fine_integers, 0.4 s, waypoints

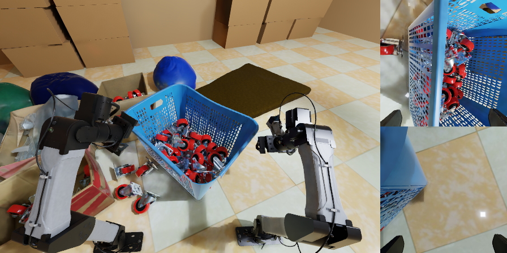R 279 -350 297, 46 2 -89, 1 -100 -2, 92. L 286 216 396, 60 -25 -77, 60 -50 63, 91. Camera -90 13 833, 68 -4 -73, -4 -100 1
27918,-35046,29735,-30306,-75,-7457,9204,28612,21593,39610,22656,11568,6028,9084

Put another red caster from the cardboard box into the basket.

27924,-35051,29753,-30308,-100,-7471,9220,25261,35362,31637,27515,10657,5969,9214
